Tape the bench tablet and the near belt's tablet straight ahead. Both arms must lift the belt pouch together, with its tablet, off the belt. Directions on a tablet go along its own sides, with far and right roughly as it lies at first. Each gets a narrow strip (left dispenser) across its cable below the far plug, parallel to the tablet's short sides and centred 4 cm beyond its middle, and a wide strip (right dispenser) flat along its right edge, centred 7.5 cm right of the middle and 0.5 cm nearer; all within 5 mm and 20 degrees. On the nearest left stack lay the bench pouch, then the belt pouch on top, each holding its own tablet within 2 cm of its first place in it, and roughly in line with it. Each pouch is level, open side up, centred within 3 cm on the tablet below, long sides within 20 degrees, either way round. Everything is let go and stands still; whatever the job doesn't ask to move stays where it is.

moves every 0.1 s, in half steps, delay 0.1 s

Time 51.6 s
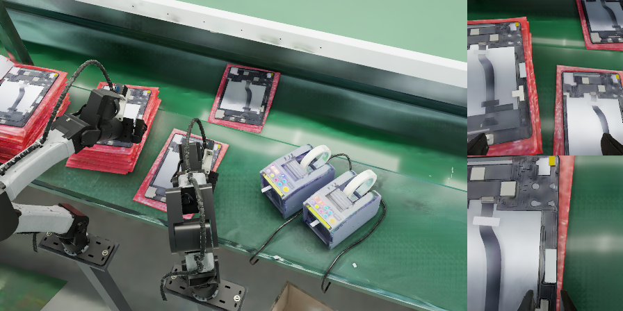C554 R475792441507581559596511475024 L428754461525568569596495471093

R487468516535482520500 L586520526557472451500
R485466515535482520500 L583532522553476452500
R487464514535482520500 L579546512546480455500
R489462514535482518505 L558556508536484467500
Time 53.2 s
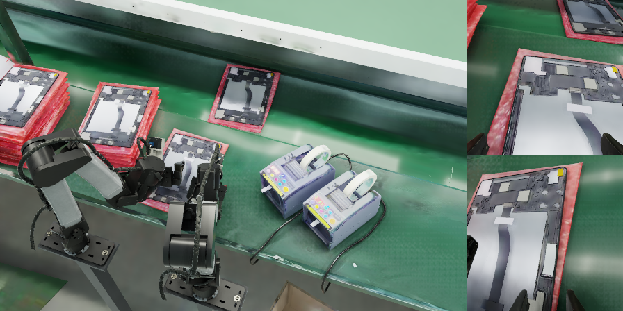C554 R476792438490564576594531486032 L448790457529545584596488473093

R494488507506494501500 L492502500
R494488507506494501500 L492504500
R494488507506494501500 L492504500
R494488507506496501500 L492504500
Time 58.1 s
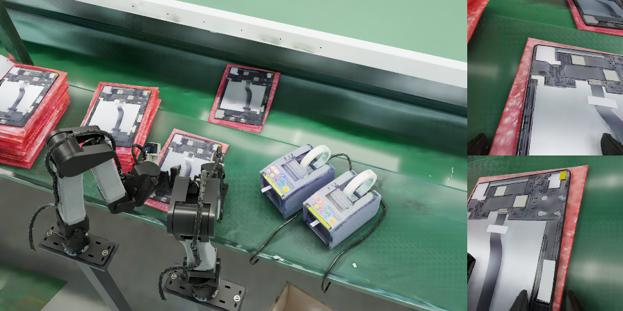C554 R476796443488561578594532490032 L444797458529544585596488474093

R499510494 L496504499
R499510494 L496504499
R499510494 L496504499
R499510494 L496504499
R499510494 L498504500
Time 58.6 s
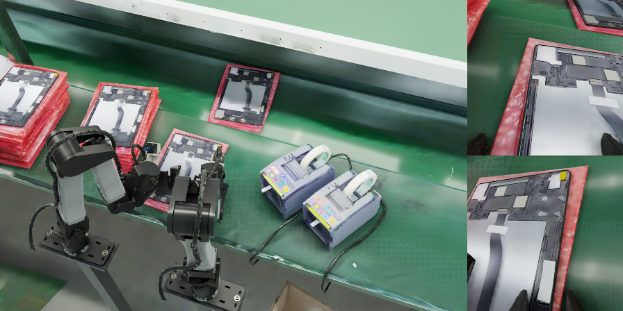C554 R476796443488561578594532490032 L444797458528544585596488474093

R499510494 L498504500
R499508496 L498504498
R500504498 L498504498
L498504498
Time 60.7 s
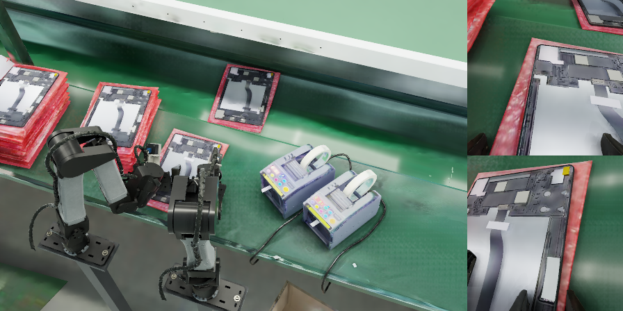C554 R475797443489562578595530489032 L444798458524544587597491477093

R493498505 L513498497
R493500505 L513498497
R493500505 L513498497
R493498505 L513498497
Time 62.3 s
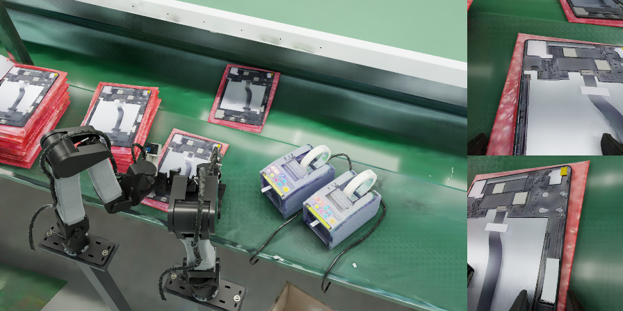C554 R475797444490562578594531488032 L445798456534546582594489466093

R492500500 L510500490498512498500
R492500500 L510500490498512498500
R492500500 L510500490499512496500
R494500501 L510500490498512498500
R494500501 L510500490498512498500
R494500501 L510500490499512496500
R494500501 L510500490499512496500
R494500501 L510500490498512498500
R494500501 L510500490498512498500
R481492504503490507500 L525492489498514491493
R467484510506486509500 L539486488499516487493
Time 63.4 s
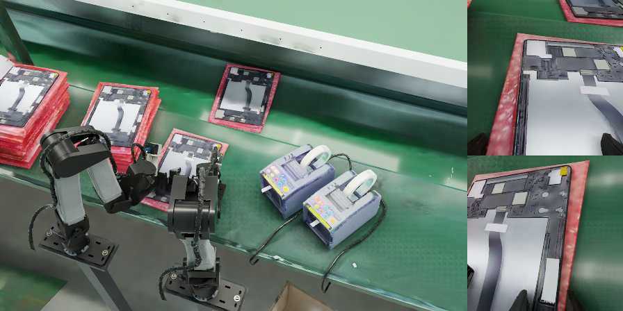C554 R475797444490562578594531487032 L445798457535546582593489466093

R450470512514474513500 L558486477495524485495
R433456517521464517500 L576484469492534480500
R458458516526464514500 L603478456485542472500
R481460514531464510500 L629472441479550465500
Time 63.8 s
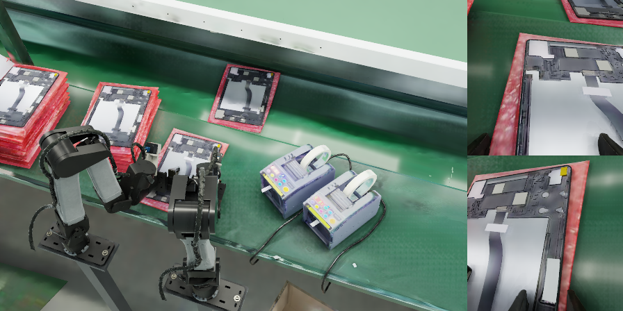C554 R475797444490562578594531487033 L444798457534547582594489467089

R494462511532462511505 L634466438476558460481
R491466504532460511505 L625462438476564456481
R482470500533456509500 L614458436477574454471
R478472495531454507500 L608454435479580453479
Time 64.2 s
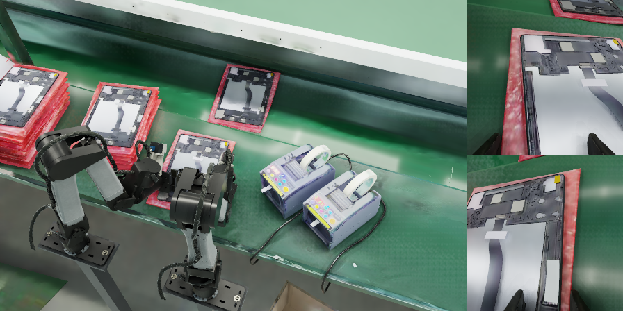C554 R484797445490556582594532489038 L450797455541550576591483462066

R481480492527456506500 L597456438481582455473
R482486488523460507500 L584456440483582456483
R470492488514464509500 L572458450489564463491
R458496485508470512500 L562460456498548471500
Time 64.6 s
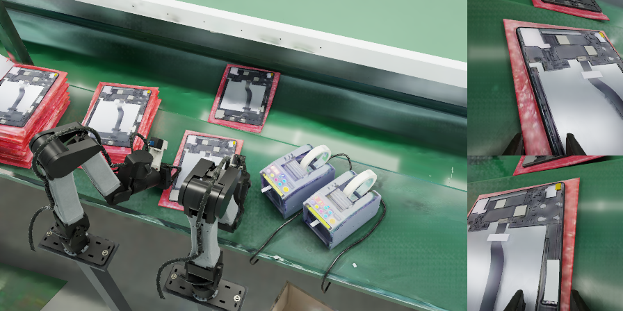C554 R491797446488549586595532496038 L453797455557552563582468452036

R448500483501472513500 L537474471501528484500
R441502479499472514500 L513488484504514493500
R457504481498478510500 L498498489502508498500
R471506484499484506500 L485506495502502502500
R481510482497488505500 L475510495501500506500
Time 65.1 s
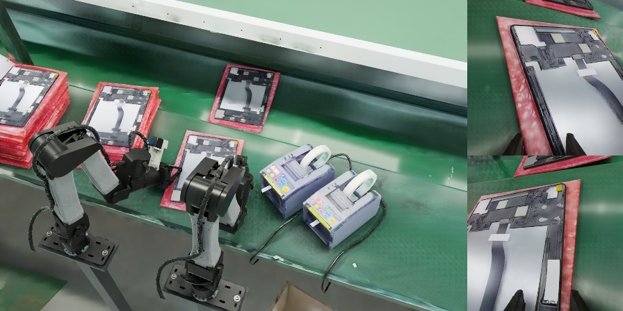C554 R492797446487549586595531497038 L453797454560552561580466450036

R493512482495490503500 L464516497500498508500
R502512480495492503500 L460516498500500508500
R510512480493494503500 L457514499500500508500
R508512481493496503500 L461514502502496509500
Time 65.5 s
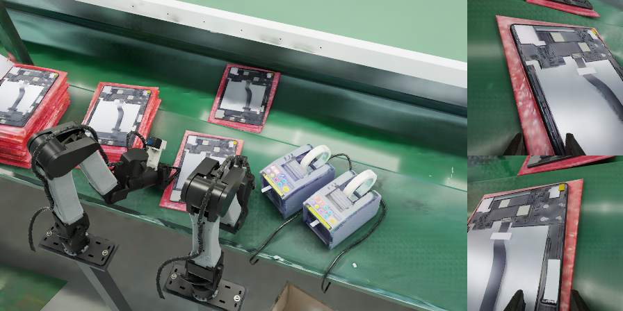C554 R492797445484548586595533500038 L452797454562552560579465449036

R507512485494500501500 L465516501502494509500
R502506488496502499500 L481510502503494507500
R496502489498500498500 L493504505505496505500
R500502490 L491504504505496505500
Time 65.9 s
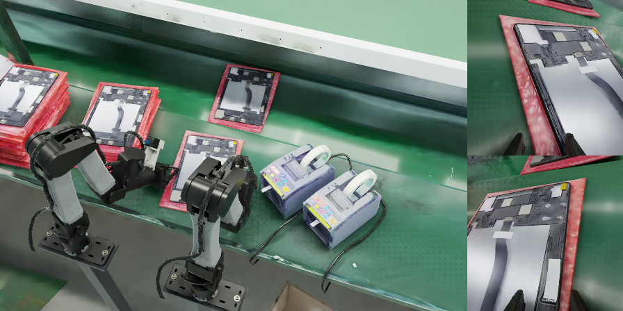C554 R492797445481548586594534501038 L451797454562552559578465449035

R502502488 L488504508505494505500
R502502488 L488504508503494505500
R502502488 L488504510503494505500
R502502488 L488504510504494503500
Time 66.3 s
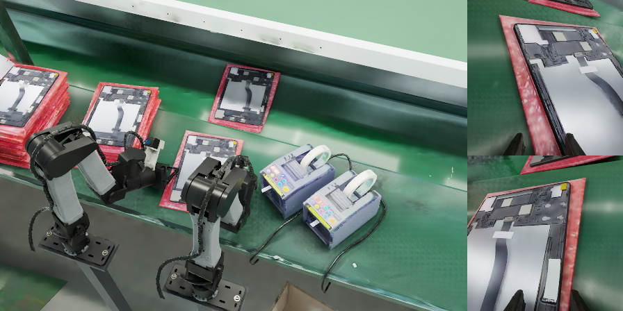C554 R492797445481548586594534501038 L451797454562552560579465449035

R502502488 L488504508503494505500
R502502490 L488504508504494503500
R502502490 L486504507503494505500
R503502495 L488504508503494505500
R503502495 L486504507503494505500
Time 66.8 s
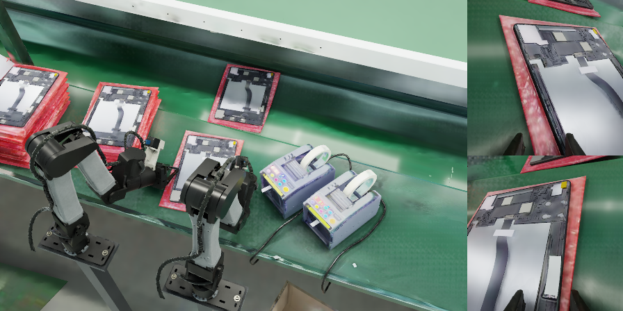C554 R491797445481549585594534501038 L451797454562552560579465449035

R503502495 L486504507503494505500
R503502495 L486504507504494503500
R503502495 L488504508504494503500
R503502495 L488504508504494503500
R505502497 L486504507503494505500
R504502499 L486504507503494505500
L486504507504494503500
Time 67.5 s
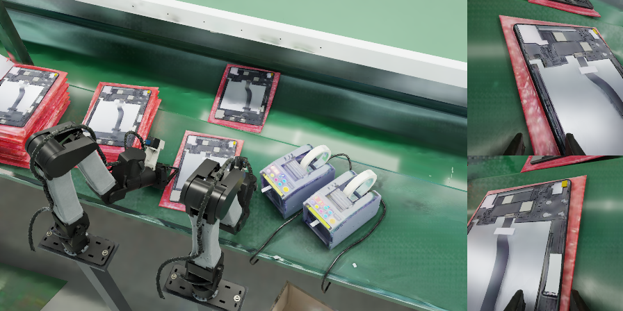C554 R491797444482549585594533501038 L451797454562552560579465449035

L486504507504494503500
R502502502 L494502507504494503500
R499502504 L501502504504494503500
L501502506504494503500
R499500506 L500502508504494503500
R499500506 L502500511504492503500
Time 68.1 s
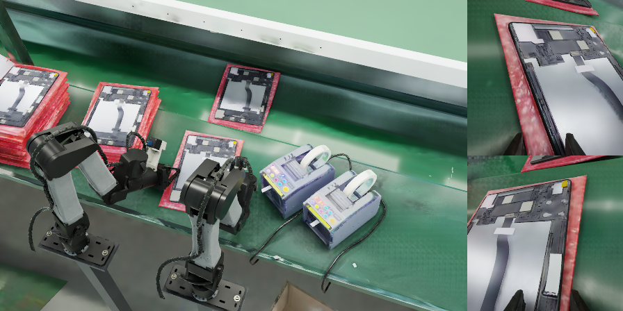C554 R491797444482549585594533501038 L452797453561552559579465449035

R498500508 L504500509504494503500
R496500507 L507500508504494503500
R494500509 L513500507
R494498509 L513500505
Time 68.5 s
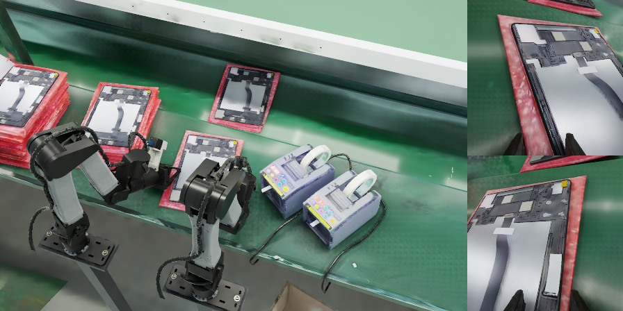C554 R491797444483549585595532501038 L452797454559552562581467451035

R494498509 L511498504
R492498509 L510498502
R492498509 L508498500
R492498507 L508498500
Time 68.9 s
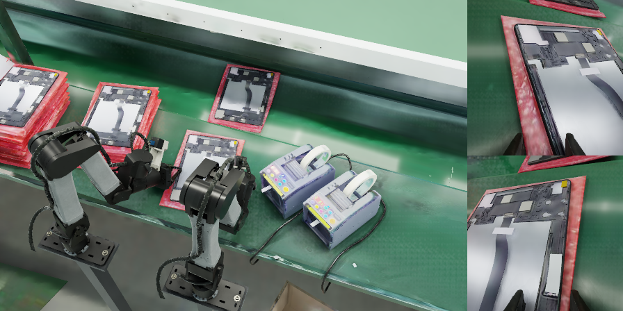C554 R492797444484549586595531500038 L453797454557553563582469452035

R492498507 L508498500
R491498506 L508498500
R491498506 L508498500
R492498507 L508498500
R492498507 L508498500
R492498507 L508498500
R491498506 L508498500
R490498508 L508498500
R491498506 L506498499
R491498506 L507498497
R491498506501498506500 L507498497
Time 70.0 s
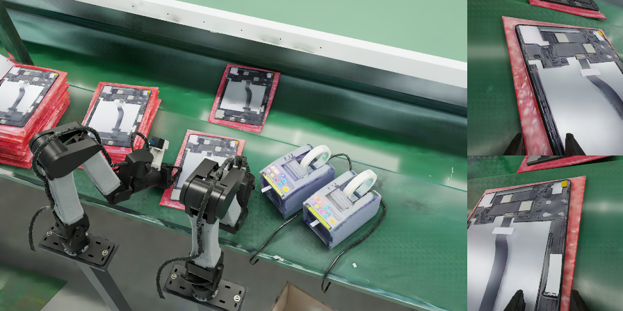C554 R492797445485549586595531499038 L453797455557552563582469452035

R491498506501498506500 L507498497
R491498506501498504500 L507498497
R491498506 L507498497
R491498506 L505498497
R491498506 L505498497
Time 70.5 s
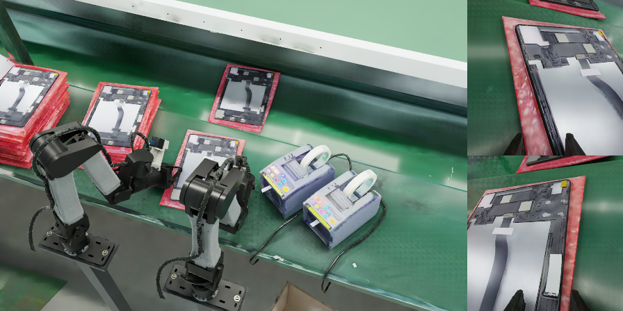C554 R492797445485549586595531499038 L453797455557552563582469452035

R491498506 L505498497
R495498505501496504500 L502498500
R501498504501496504500 L500498502
R503498505 L499498504
R507498504501496504500 L497500505
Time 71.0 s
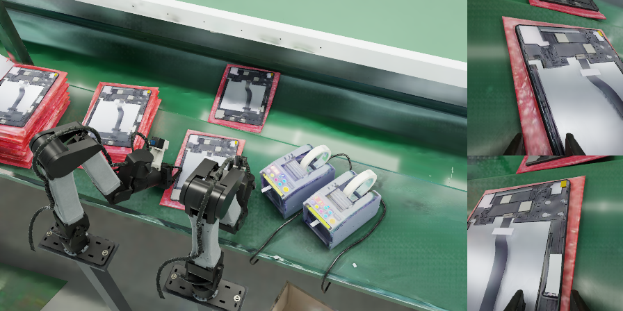C554 R492797445485549586595531499038 L453797455557552563582469452035

R514498503 L494498509
R514498503 L494500509
R507500504 L492500507
R507500504 L495500505
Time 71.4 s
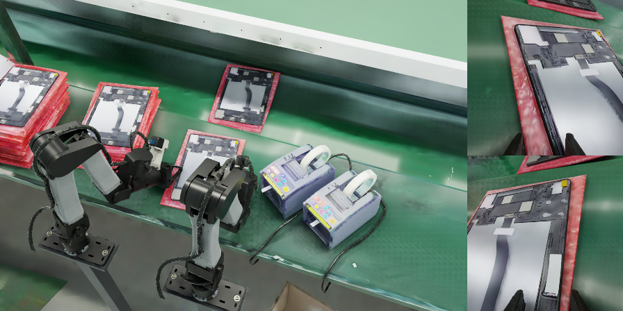C554 R492797445483549585594534500038 L454797455559552562581467452035

R507500504 L493500505
R507500504 L492500507
R507500504 L492500507
R507500504 L492500507
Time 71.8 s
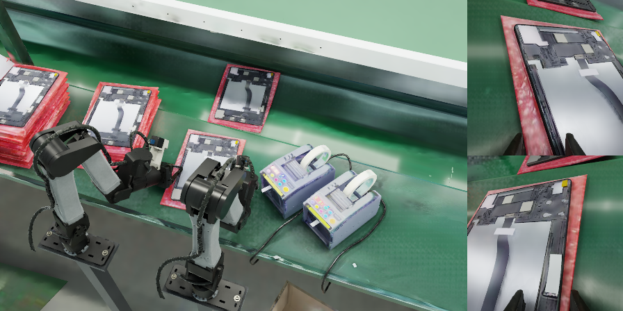C554 R492797445482549585594534500038 L454797455559552562581466451035

R505500503 L492500507
R506500501 L492500507
R506500501 L491500506
R506500501 L493500505
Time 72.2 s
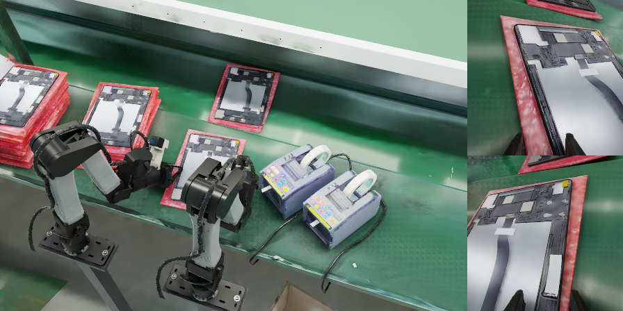C554 R492797445482549585594534501038 L454797455559552562581466451035

R506500501 L495500503
R506500501 L495500503
R506500501 L495500503
R506500501 L495500503
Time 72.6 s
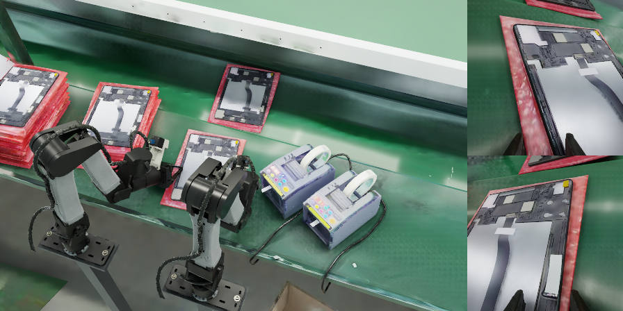C554 R492797445481549585594534501038 L454797455559552562580467451035

R506500501 L495500503
R504500501 L495500503
R504500501 L495500503
R504500501 L495500503
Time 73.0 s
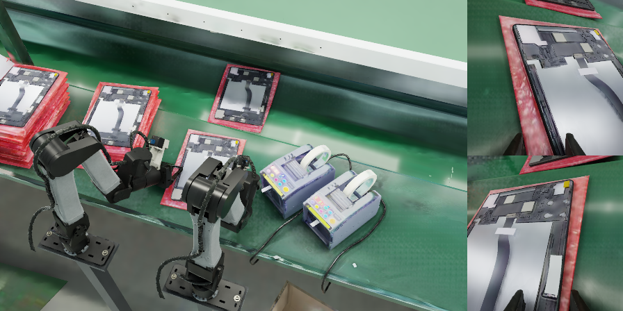C554 R493797445481548585594534502038 L454797455560552561580467450035

R504500501 L495500503
R504500501 L495500503
R504500501 L495500503
R502500502 L502500502
R497500505 L507500504
R494500507 L512498502
R494500509 L516498503
R494500507 L512498502
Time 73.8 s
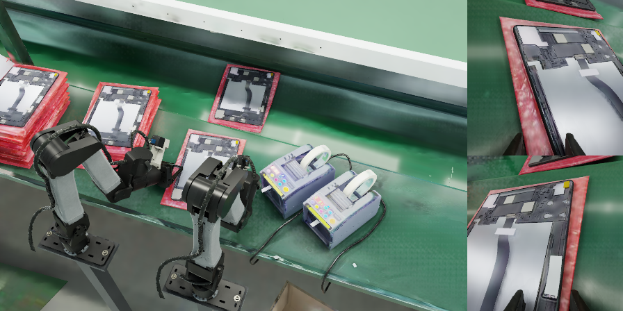C554 R493797445481548585594533502038 L454797456559552562581468450035

R495500505 L510498500
R493500503 L510498500
R493500503 L509498498
R493500503 L509498498
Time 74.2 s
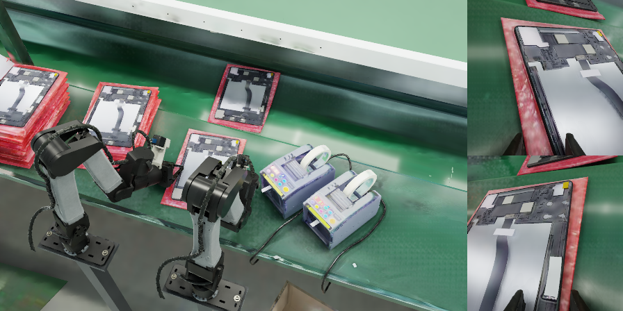C554 R493797446482549586595532501038 L454797456558552563581469451035

R493500503 L509498498
R493500503 L509498498
R493500503 L509498498
R493500503 L509498498
R494500501 L509498498
R494500501 L509498498
R494500499 L509498498
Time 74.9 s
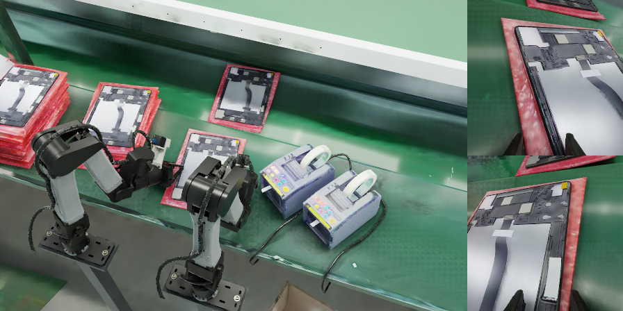C554 R493797446484549586595532500038 L454798456558552563582469451035

R494500499 L509498498
R477504495498490508500 L521492488499510494500
R459506491498482512500 L535486479498518489500
R440500492499474516500 L555468473500526482500
R422492490502466521500 L572450466503534474500
R422484494506462520500 L580436468507536469500
R419476497510460519500 L586422469510536463500
R420468502513460517500 L588418471512536464500
R421460506515460515500 L589412474512536464500
R423450508515460515500 L589402476512536464500
R424438511515460515500 L588392478514536464500
R423426508513462517500 L581380476511536466500
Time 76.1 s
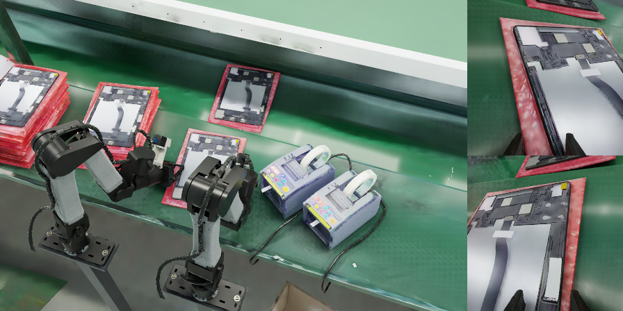C554 R493796447483549586595532500039 L455797457557553563582469451036

R422416504513464517500 L577368475511536468500
R418412501510466519500 L570358476511538466500
R414414500506466520500 L564354477509540465500
R408414499504466521500 L558356475509540465500
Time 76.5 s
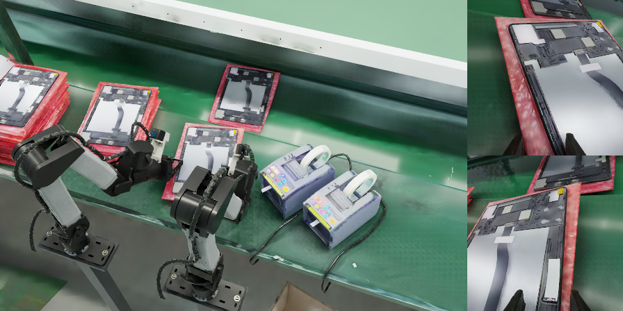C554 R493786449483545588595532502039 L454790457557553563582469452036

R408414499504466521500 L555356473509542467500
R409412497504468521500 L553354470509542467500
R411410498506468522500 L554354468509544467500
R409402504506472520500 L547350469511548468500
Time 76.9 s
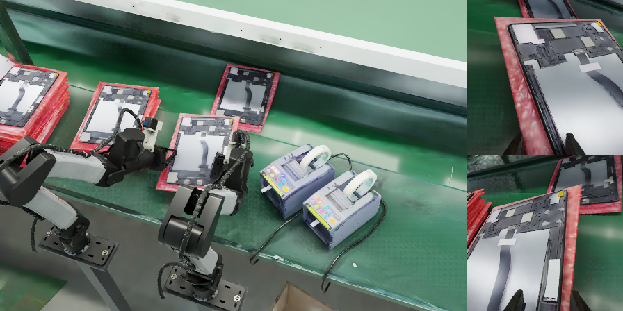C554 R490774451482543588594534503039 L451779459558552562581466453036

R408396509508474518500 L543348468513550468500
R391394524511474517500 L528348475517552469500
R380392536514474513500 L514350481520552472500
R357394550519472514500 L497372493522552474500
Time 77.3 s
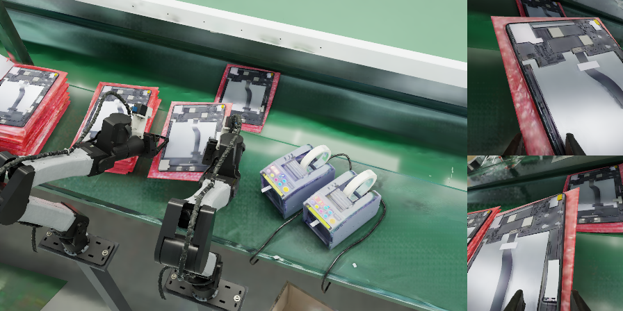C554 R484761456481540590593536503039 L445768462560551562580463453036

R345394557528470514500 L490392500523552476500
R330410562527466516500 L479416504521550478500
R321418563527464518500 L474430505521548480500
R315420562526462520500 L474436509519548477500
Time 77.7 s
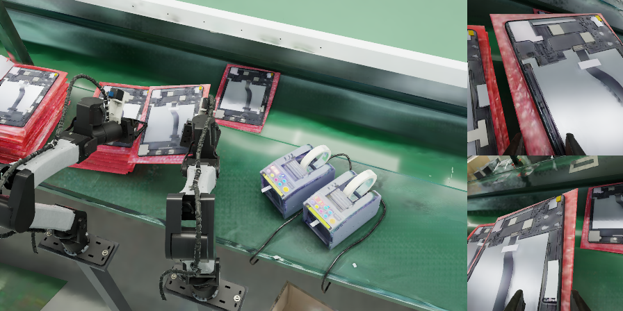C554 R468754466478537590593536508039 L429762471558550564581463455036

R312418557525462519500 L477438512519546477500
R311422552522460521500 L479438514521546478500
R308426548520460521500 L478438516521544478500
R305436541516460520500 L479436520521544476500
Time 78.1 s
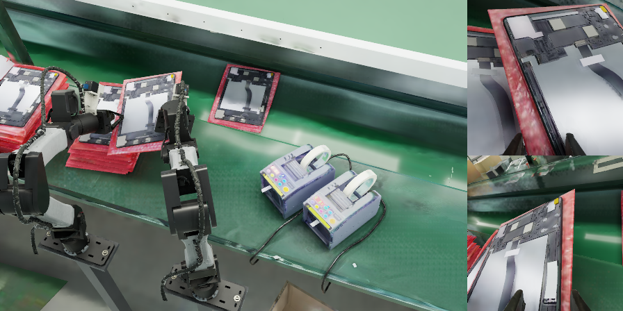C554 R448752478471534590591538515039 L411763479557551565582460459036

R320450538511468517500 L466442528521536480500
R385456550512490513500 L426468542515512489500
R422454559514500513500 L417488546511502496500
R449474549514504509500 L439508536512502500500
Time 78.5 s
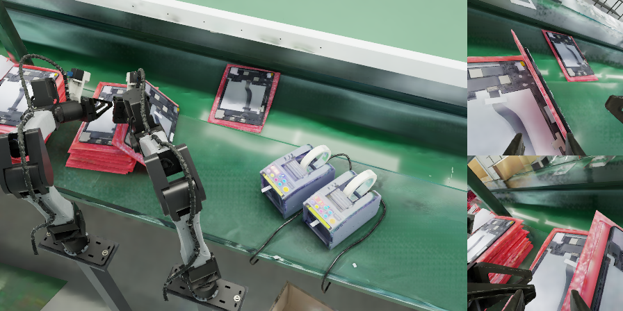C554 R415747483450528582582544536039 L404757486569540560572455447036

R466492536514504509500 L455522531516500503500
R488512520511506504500 L474532515512502502500
R503520517507508504500 L484532507510500502500
R512518513506508501500 L493532496506500501500
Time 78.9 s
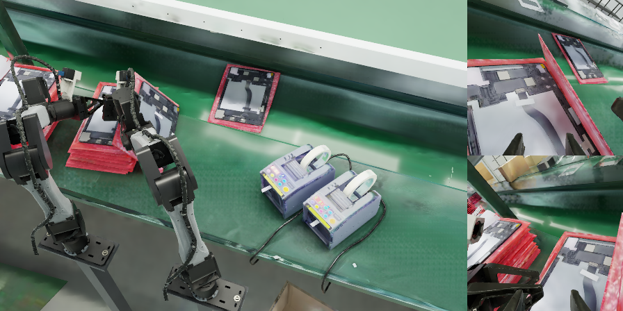C554 R407750487447525581581546538039 L397762491569539561572456447036

R514522509504508501500 L493530492502500500500
R515530505500506498500 L493524492500500500500
R518534504497506495500 L494520491498498500500
R518532502495506495500 L494520489496498499500
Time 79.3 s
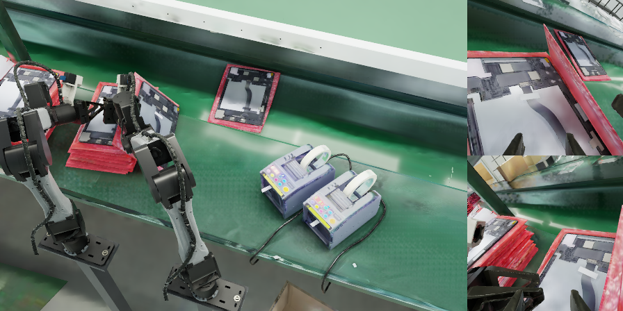C554 R407755487448526581581546537039 L397766491569539561572455447036

R518532500493506494500 L495522487494498499500
R519538498491506494500 L492524488492498500500
R519546496488506491500 L493526486490496500500
R529554500486510491500 L486528487491494502500
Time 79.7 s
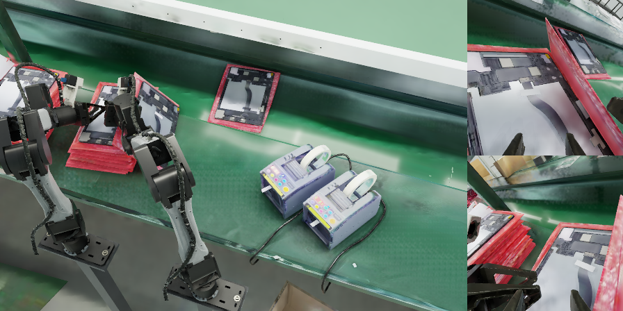C554 R407758486448529581581546536039 L397768491569540560572453448036

R536558501484512488500 L479528492491490504500
R558570506483520484500 L466532497494484511500
R576582510479528481500 L454532505495480515500
R593582513478532477500 L443526509496478520500
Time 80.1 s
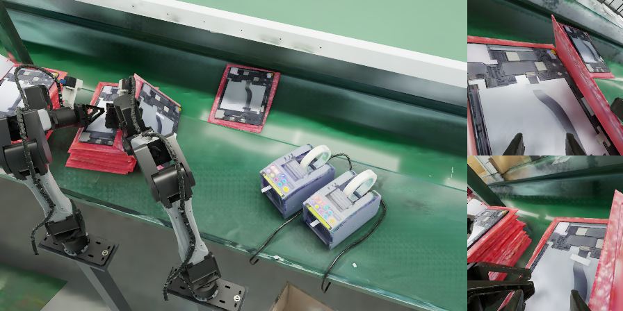C554 R408760486450532581583545533039 L395770490567543561574453452036

R612576519479538475500 L436516515499476522500
R616568514478534477517 L441506510498480518520
R605558504478526477517 L448498505495486513520
R575504501491516486515 L458466507502492511516
